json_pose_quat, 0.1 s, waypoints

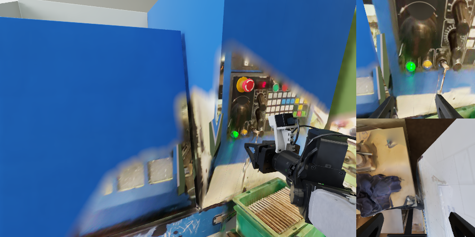R 271 -353 327, 48 -1 -88, 0 -100 2, 92. L 71 572 233, -2 100 -1, 100 2 -1, 59. Camera -262 179 450, 23 93 -28, 97 -24 0
{"right": {"position": [0.271, -0.353, 0.327], "rotation": [0.007, 0.969, 0.002, 0.248], "gripper": 0.092}, "left": {"position": [0.071, 0.572, 0.233], "rotation": [0.504, -0.500, -0.505, -0.490], "gripper": 0.059}}

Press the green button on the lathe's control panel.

{"done": true}
